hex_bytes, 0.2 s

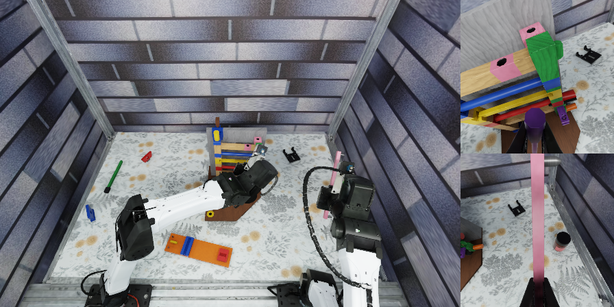R 314 618 370, 21 58 79, 97 0 -26, 10. L 67 655 487, 11 48 87, 92 29 -27, 16. Camera 875, 0 77 64, 100 0 0

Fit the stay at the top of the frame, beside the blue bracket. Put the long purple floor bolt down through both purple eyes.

8058007FC7FA7F8800FFF86C87285E8788E965CFFF
